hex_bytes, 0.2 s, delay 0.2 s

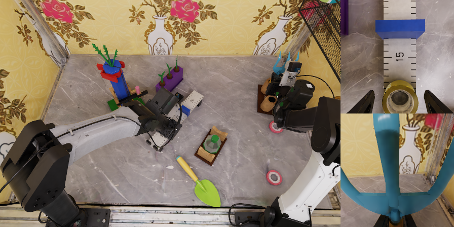R 422 614 517, 8 18 98, 100 2 -8, 17. L -21 652 317, 27 90 35, 78 1 -63, 70. Camera 726, -2 87 49, 100 2 0

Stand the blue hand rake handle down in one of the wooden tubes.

800800800800800800FFB80B8017FF8008008003A4
